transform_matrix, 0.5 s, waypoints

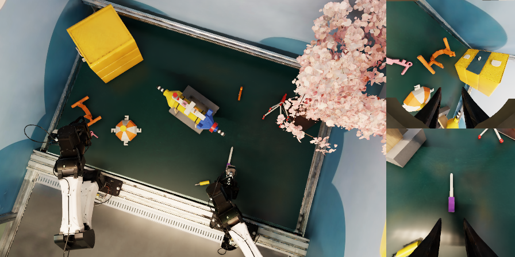R 192 -212 49, 67 4 -74, 7 -100 2, 38. L 219 406 156, 66 31 -69, 62 30 73, 39. Camera 173 -67 1404, 12 4 -99, 30 -95 0
right matrix: 0.738 0.075 0.670 0.192 0.068 -0.997 0.036 -0.212 0.671 0.019 -0.741 0.049; gripper: 0.038
left matrix: -0.435 0.615 0.657 0.219 0.900 0.301 0.314 0.406 -0.005 0.728 -0.685 0.156; gripper: 0.039

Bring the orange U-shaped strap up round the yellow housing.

left matrix: -0.566 0.513 0.645 0.201 0.813 0.478 0.333 0.413 -0.138 0.713 -0.688 0.093
